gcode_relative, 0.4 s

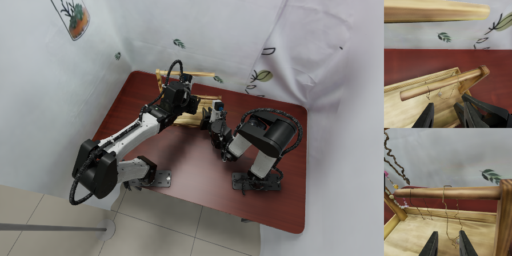R 292 -17 101, 94 30 -14, 26 -93 -26, 24. L 296 36 176, 69 -48 -54, -41 -88 25, 34. Camera -198 25 862, 46 2 -89, 3 -100 -1

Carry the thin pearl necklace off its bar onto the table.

T1 G91 G1 X20.9 Y9.3 Z1.2 A0.0 B-0.4 C0.1 S23.9
T2 G91 G1 X0.0 Y0.0 Z0.0 A0.0 B0.0 C0.0 S34.0
